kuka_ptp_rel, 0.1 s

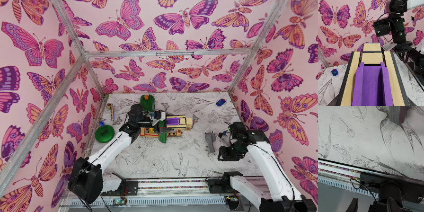R joints 2 56 55 -91 -12 -4, 110 -267 149, -6 21 -98, 9 -97 -22, 35. L joints -27 76 53 15 64 20, 245 10 309, -3 -100 -5, -97 4 -22, 66. Camera -105 73 888, 62 0 -78, -2 -100 -1

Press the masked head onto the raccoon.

R: PTP_REL {A1 4.19, A2 1.82, A3 -0.03, A4 0.65, A5 3.88, A6 4.65}
R: GRIP(36.1)
L: GRIP(25.3)
